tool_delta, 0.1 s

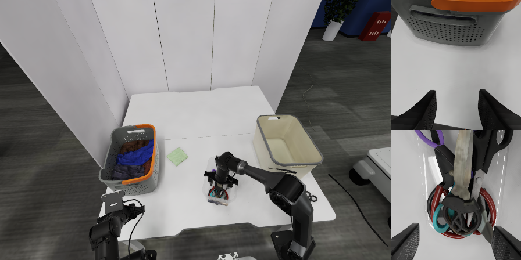R 100 840 403, -5 100 -3, 95 4 -30, 69. L -293 721 248, -14 82 55, 97 0 25, 41. Camera 936, -2 73 69, 100 3 0

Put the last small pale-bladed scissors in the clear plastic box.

R498515442510504500501 L500500500500500500501
